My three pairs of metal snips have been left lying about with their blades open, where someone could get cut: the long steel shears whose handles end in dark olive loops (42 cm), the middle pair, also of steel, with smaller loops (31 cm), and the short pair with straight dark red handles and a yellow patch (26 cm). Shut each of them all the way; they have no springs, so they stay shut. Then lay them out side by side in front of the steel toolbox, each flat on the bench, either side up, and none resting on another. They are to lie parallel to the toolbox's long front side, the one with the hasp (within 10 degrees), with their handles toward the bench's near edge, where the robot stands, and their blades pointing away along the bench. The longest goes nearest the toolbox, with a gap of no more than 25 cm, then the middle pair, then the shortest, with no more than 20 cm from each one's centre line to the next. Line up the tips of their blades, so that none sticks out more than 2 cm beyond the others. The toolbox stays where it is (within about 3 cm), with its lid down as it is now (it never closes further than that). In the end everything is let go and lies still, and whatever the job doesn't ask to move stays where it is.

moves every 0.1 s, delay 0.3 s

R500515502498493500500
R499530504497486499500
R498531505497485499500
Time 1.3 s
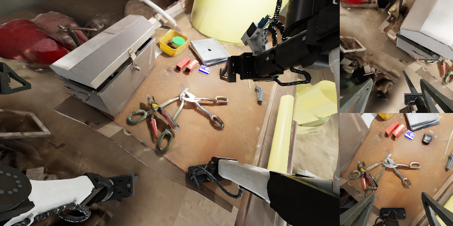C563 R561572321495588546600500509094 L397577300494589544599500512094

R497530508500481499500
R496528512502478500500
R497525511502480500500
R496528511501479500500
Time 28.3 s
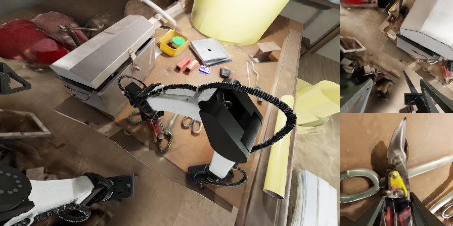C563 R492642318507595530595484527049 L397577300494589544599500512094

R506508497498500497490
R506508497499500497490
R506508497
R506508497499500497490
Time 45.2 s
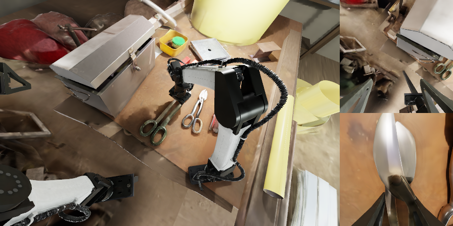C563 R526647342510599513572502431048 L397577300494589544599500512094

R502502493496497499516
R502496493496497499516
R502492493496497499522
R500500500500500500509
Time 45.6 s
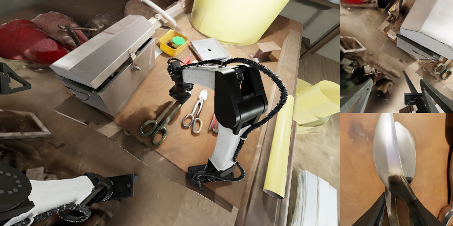C563 R526647342510599513572502431047 L397577300494589544599500512094

R500500500
hold
hold
R500495500499500500500
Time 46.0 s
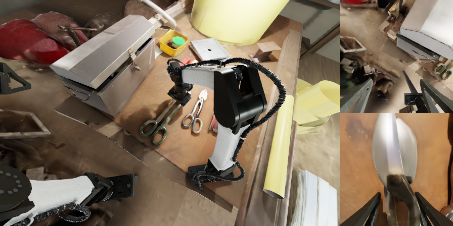C563 R526648342511599513574501432069 L397577300494589544599500512094

R500491500497500500500
R500487500497500500506
R501483500498500500506
R501481497499500500513
R500479496499500501511
R495479489500499501515
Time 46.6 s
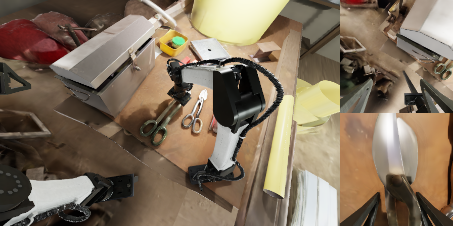C563 R526648342511599511574499432073 L397577300494589544599500512094

R489478482501498501510
R482478471501497502505
R475479462501495502500
R480479470502497502500
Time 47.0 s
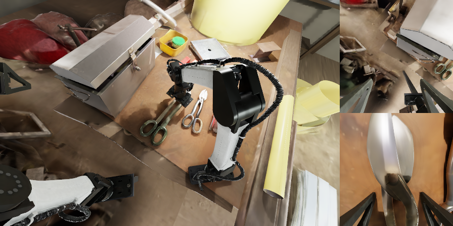C563 R527648341513599509574497433091 L397577300494589544599500512094

R480480473503499503500
R479480472503500504500
R482480477503500504500
R480483478503500504500
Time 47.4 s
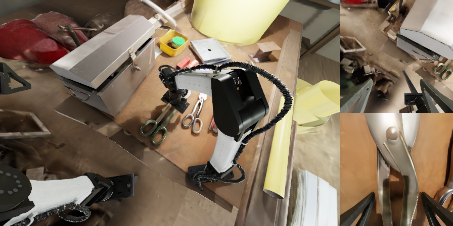C563 R520647331513599508579494439093 L397577300494589544599500512094

R480485480504502504500
R483488482504503504500
R485492486503503505500
R490496494503503505500
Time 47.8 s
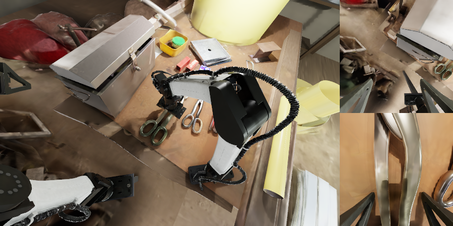C563 R515647323514599508581494442093 L397577300494589544599500512094

R494499497502503505500
R494501497501502504500
R494503497501502504500
R494502497501502504500
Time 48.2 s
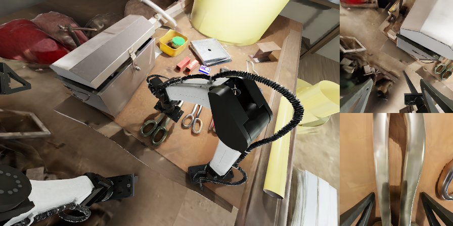C563 R512648319514599510581495441093 L397577300494589544599500512094

R495502497501502503500
R495502497500502503500
R495502497500501503500
R496502497500501503460
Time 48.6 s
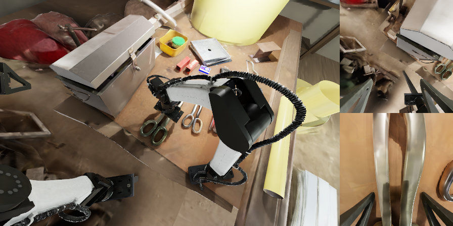C563 R512648320513599512581497441093 L397577300494589544599500512094

R496502497500501503460
R499501494498502501460
R499501494497501501460
R499501494497501501460
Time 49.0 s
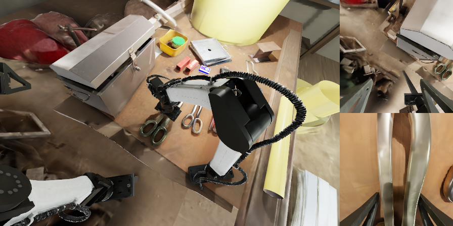C563 R511648320511598514580499441068 L397577300494589544599500512094

R499501494497501501460
R499489494
R500477494
R500464494
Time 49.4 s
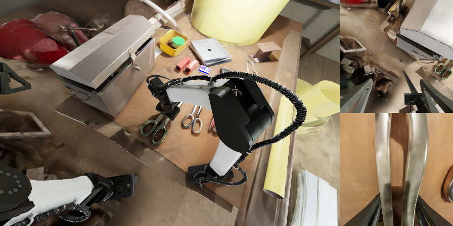C563 R511648320511598514580499440061 L397577300494589544599500512094

R500452494
R499453497
R495455504503501503490
R491458511507501505490
R489459514508501506490
R488459515509501506490
